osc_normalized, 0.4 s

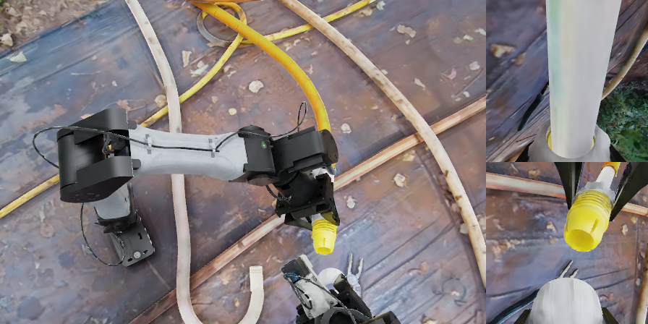R 296 -120 171, 40 47 -79, 88 6 48, 47. L 350 -15 126, 28 -67 -68, 78 -25 57, 47. Camera 150 -75 1003, 13 25 -96, 89 -45 0

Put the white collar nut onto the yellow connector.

[-0.012, 0.044, -0.033, -0.018, -0.034, 0.102, 0.96, 0.001, -0.003, 0.002, -0.002, 0.001, 0.000, 0.99]
